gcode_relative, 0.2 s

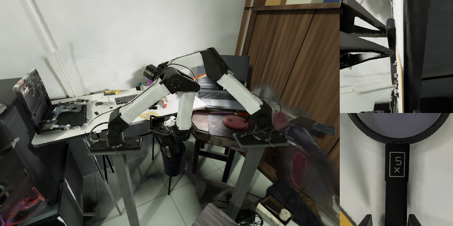R 303 176 140, 8 37 -93, 96 -27 -2, 35. L 188 169 125, 92 38 -4, -5 2 -100, 27. Camera -515 125 589, 85 -6 -52, -7 -100 0

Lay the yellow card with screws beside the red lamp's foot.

T1 G91 G1 X-10.0 Y-24.4 Z17.6 A-1.4 B0.2 C-4.8 S35.9
T2 G91 G1 X-1.4 Y2.0 Z-1.1 A1.5 B0.3 C-0.2 S28.0
